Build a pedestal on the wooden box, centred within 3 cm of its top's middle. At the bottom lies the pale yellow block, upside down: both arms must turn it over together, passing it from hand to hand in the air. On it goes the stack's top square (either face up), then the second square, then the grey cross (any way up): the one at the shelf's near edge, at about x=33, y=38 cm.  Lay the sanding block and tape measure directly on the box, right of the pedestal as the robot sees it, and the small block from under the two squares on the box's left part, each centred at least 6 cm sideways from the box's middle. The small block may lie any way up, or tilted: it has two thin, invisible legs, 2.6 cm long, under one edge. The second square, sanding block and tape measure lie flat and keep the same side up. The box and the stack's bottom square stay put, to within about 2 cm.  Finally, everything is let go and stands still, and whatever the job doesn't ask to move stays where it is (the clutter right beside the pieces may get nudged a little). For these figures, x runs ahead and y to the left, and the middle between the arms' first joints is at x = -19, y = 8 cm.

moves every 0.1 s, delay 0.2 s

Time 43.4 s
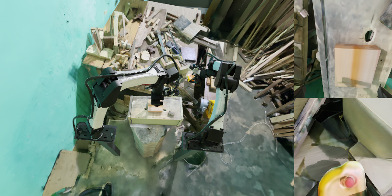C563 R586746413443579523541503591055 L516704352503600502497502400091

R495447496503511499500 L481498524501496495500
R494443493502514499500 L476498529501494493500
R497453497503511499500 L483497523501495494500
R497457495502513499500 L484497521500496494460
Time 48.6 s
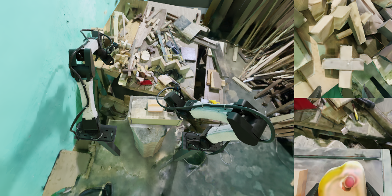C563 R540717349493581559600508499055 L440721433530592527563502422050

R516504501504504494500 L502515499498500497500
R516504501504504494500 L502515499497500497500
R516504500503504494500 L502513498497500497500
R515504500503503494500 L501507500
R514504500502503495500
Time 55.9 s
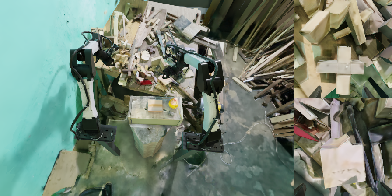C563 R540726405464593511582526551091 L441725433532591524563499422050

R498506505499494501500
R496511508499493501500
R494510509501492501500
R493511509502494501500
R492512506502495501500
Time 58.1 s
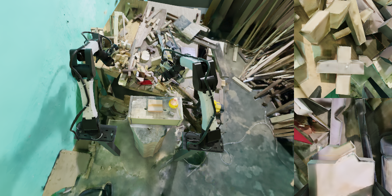C563 R536737406462592505576528559078 L441725433532591524563499422050

R500498502
R501495502
R502491503
R504482505503501500490
R506474508504502501490
R505475506503502501490
R503475506504501501490
R503475507504501501490
R503475507504502501490
R503475507504502501490
R503475507504502501490
R503478507504501501490
R503487505
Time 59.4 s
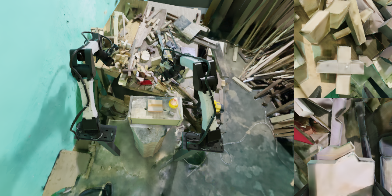C563 R536735406462592506576527559078 L441725433532591524563499422050

R501496502
R500502499
R499502499
R499502499
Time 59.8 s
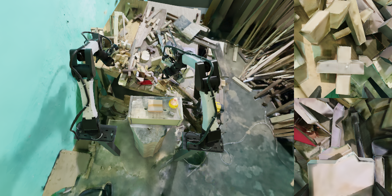C563 R537730408461592510576526560078 L441725433532591524563499422050

R499502499
R499502499
R499502499
R499502499
R500502499
R500502499
R499502499
R500502499
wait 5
R498487494
R496472490500500499490
R494453484502500497490
R491437482505500496490
R487437471506500494490
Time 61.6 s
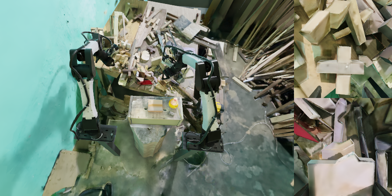C563 R538728406462592507576527559078 L441725433532591524563499422050

R487447462506501493490
R490468456503502492490
R492483456501503491490
R495492459500504491490
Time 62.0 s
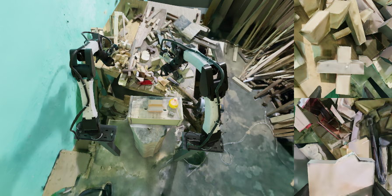C563 R532706397463592513575521563078 L441725433532591524563499422050

R495498459501504491490
R494499459502504492490
R494500460503504492490
R493501461504504493490
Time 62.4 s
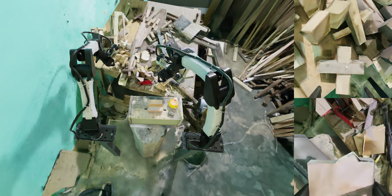C563 R527702382468594513576517563078 L441725433532591524563499422050

R494503462504504493490
R494504462504504492490
R494505462504505492490
R494506463504505493490
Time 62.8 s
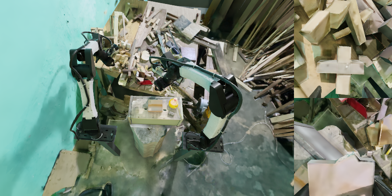C563 R522701368472595515575512565078 L441725433532591524563499422050

R495507464504506493490
R496511467504506494490
R497514471504506495490
R500515475504506495490
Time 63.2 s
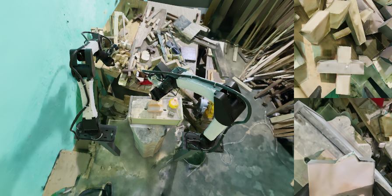C563 R517702354476596516575508566078 L441725433532591524563499422050

R504511486503505496490
R506514495504505496490
R506516500504505497490
R507519498503504496490
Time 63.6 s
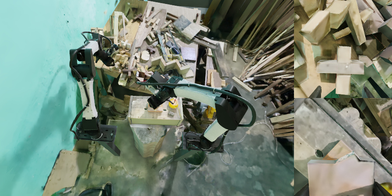C563 R515705346478596517576506565078 L441725433532591524563499422050

R508518498502503496490
R508517499502502496490
R508518500502502496490
R508519500501502495490
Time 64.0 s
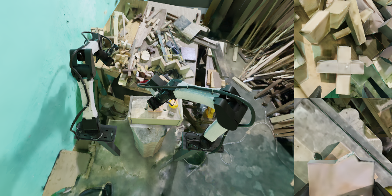C563 R514708345478596519577505563078 L441725433532591524563499422050

R509518499501502495490
R509519499501502495490
R510521499501502495490
R509519499501502494490
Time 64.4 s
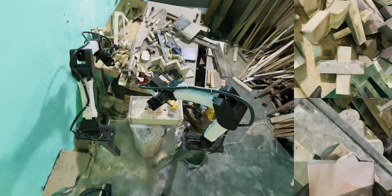C563 R514709345477595520577506563078 L441725433532591524563499422050

R509517499500502494490
R509515499500502494490
R509513499501502495490
R509513499501502495490
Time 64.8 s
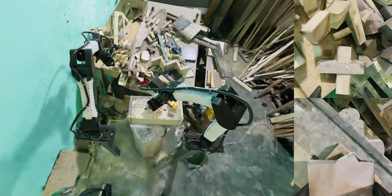C563 R514711345477595520577505563078 L441725433532591524563499422050

R509513499501502495490
R507511500501501496490
R504507500501501497490
R502503501
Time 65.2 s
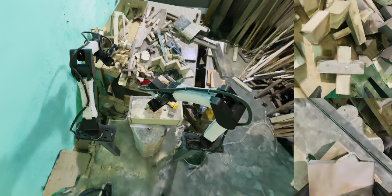C563 R516713345480596520578503563078 L441725433532591524563499422050

R502502500
R502502500
R502502500
R502502500
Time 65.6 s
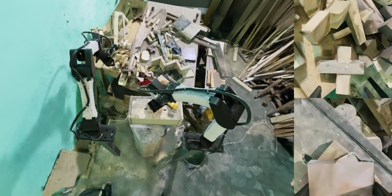C563 R516714345481596521578502562078 L441725433532591524563499422050

R502502500
R502502500
R502502500
R501502499
R501502499
R501502499499500499515
R502502500499500499515
R501501500499500500510
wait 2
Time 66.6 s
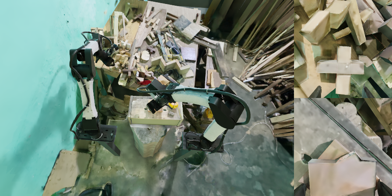C563 R516714345482596521578501563091 L441725433532591524563499422050

hold
R500495501501500501500
R499491501501500502500
R498482502503500505500
R497473503505500507500
R500460511505500507500
R502451519504499506500
R501457534503499506500
R496463545505497508500
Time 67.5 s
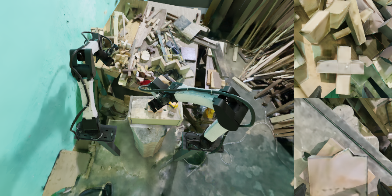C563 R519711346482596522579501561091 L441725433532591524563499422050

R498474546503496507500
R498485530501494504500
R497488530500494504492
R497486535501494505492
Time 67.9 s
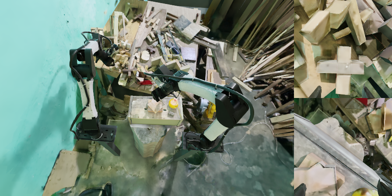C563 R523704359481595524582501558091 L441725433532591524563499422050

R499486544502495506500
R498487533502494506500
R497487532501494505500
R497487536501494505500
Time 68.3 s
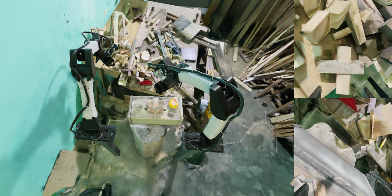C563 R526706370481596522582503558084 L441725433532591524563499422050

R499487545502495506500
R498487535502495506500
R498487534502495505500
R498487537502495505500
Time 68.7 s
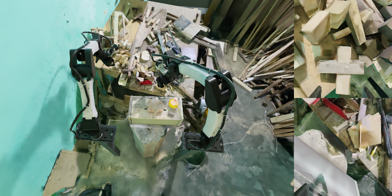C563 R530707381480596520581505558084 L441725433532591524563499422050

R500489545503495505500
R499489535503496505500
R498492534503495505500
R498494537502495505500
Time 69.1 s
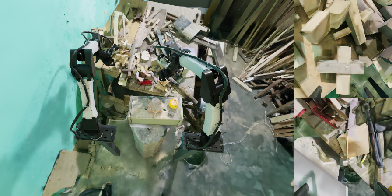C563 R533708392480596518581506558084 L441725433532591524563499422050

R500499544502496505500
R499497533502496505500
R495506523503496505500
R490510516504496505500
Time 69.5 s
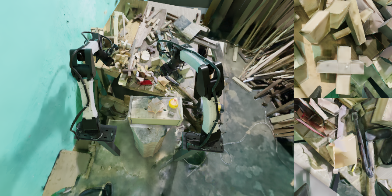C563 R536712403479596517581507558084 L441725433532591524563499422050

R488514515504496505500
R490509509502497504500
R491510504501497504500
R491509503501497504500
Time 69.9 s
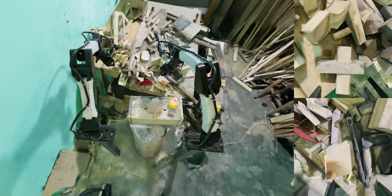C563 R536718407478596517580507559084 L441725433532591524563499422050

R492511501500497503500
R492512499499497503500
R492510499500497503500
R492504500500497503500
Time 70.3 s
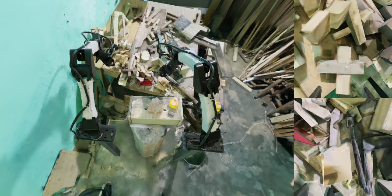C563 R536722408478596517580508560084 L441725433532591524563499422050

R491502500500497503500
R491503501501497503500
R491505501501497504500
R491506500501497503500
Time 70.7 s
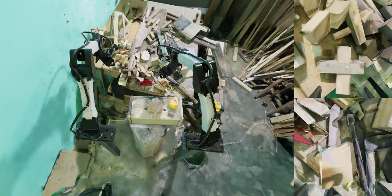C563 R536725408478596516580508560084 L441725433532591524563499422050

R491504499500497503500
R491501499500497503500
R491498500500497503500
R491497501501497503500
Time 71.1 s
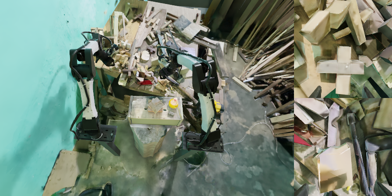C563 R536728408478596517580508560084 L441725433532591524563499422050

R490497501501497503500
R491497501501497503500
R492497501501497503500
R494497502501498503500
R495497502
R497498502
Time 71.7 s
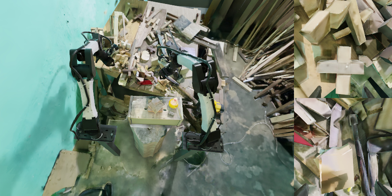C563 R535728407476596516579509561084 L441725433532591524563499422050

R498498502
R499498502
R499498502
R499498502
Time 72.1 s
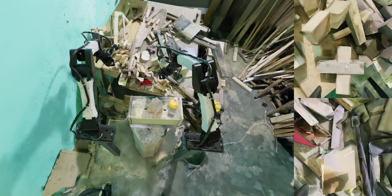C563 R534727407475595516578510562084 L441725433532591524563499422050

R499498502
R499498502
R500498502
R500498501
R500498501
R500498501
R500498501
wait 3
R499502499499500503500 L499504498501501500500
R499506498497500506500 L498507496502502499500
R498513496496500508500 L498513493502502498500
R498519494495499508500 L497516492502503498500
R500527492495499506500 L497518493502502498500
R501533489495499504500 L498520495
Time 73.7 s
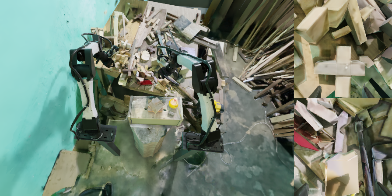C563 R532728408469594516577514562084 L441728432533591526562500422050

R501533486495499502500 L499518496
R503531483494499500500 L500517496
R504524484494500499500 L500517495
R504519486495500499500 L500517493
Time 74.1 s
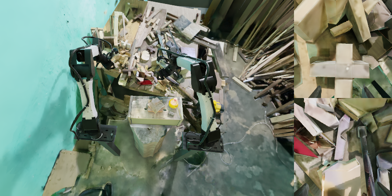C563 R530733409465592517575517563084 L440731432533590529562502421050

R504516487495500500500 L500517493498501499500
R504515487495500499500 L500516493498501499500
R504515486495500499500 L500515493497501499500
R505515486495500499500 L500514493497501499500
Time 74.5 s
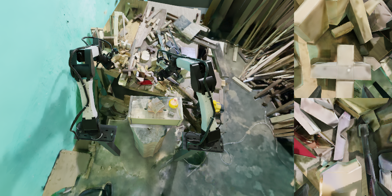C563 R530735409465592516575518563084 L440732433533589530562503421050

R506515487495500499500 L500514494497501499500
R504511490496500500500 L500514494497501499500
R502507494 L499513495
R501503497 L499512495
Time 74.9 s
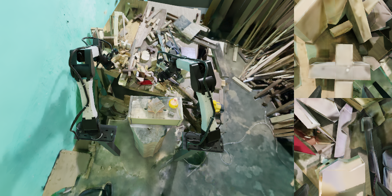C563 R531738407465593514575519563084 L440732432534589529561503421050

R501501499499500500475 L500508497498500500461
R501500500500500500475 L500503499500500500461
R501500500500500500488 L500500500500500500482
R501500500500500500495 L500500500500500500487
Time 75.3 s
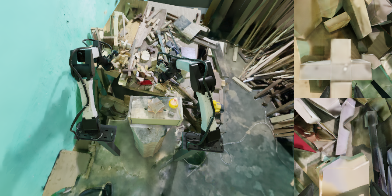C563 R531739406465593512575520563067 L440735431535590527561500421027

R501500500500500500495 L500500500500500500487
R501500500500500500495 L499500500500500500487
R501496501500501500505 L500496500
R502492502 L500492501
R503483504502501500500 L500483502502500501490
R504474506503502501500 L500474504504500501490
R503475507504501501500 L500474505504500501490
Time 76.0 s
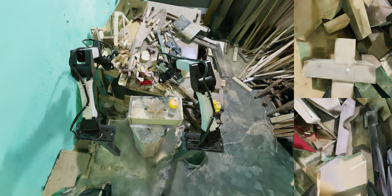C563 R531739406465593512575520563063 L440735431535590527561500421024

R501475508504501501500 L500474504504500501490
R499475508505501501500 L500475505504500501490
R498475508505500501500 L500475506505500501490
R498475507505500501500 L500475506505500501490
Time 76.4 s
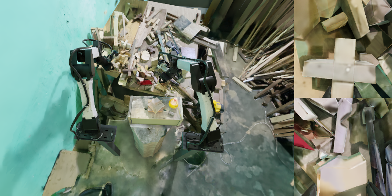C563 R533739405465593511576521562063 L440735430535590526561499421024

R498475507505500501500 L500475506505500501490
R498477507505500501500 L500479506504500500490
R499484505503500500500 L500487504
R500493502 L500497501
